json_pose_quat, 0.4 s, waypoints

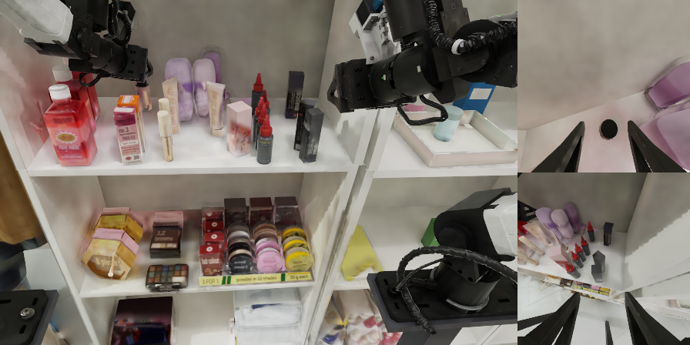R 260 -212 177, 81 17 -56, 21 -98 0, 60. L 541 172 101, 81 -29 -52, -33 -94 1, 56. Camera -257 2 420, 79 -12 -61, -10 -99 5
{"right": {"position": [0.260, -0.212, 0.177], "rotation": [0.049, -0.879, -0.091, -0.466], "gripper": 0.060}, "left": {"position": [0.541, 0.172, 0.101], "rotation": [0.088, 0.859, -0.141, 0.484], "gripper": 0.056}}

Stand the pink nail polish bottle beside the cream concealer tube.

{"right": {"rotation": [0.048, -0.879, -0.091, -0.465]}, "left": {"position": [0.542, 0.173, 0.097], "rotation": [0.083, 0.860, -0.143, 0.482]}}
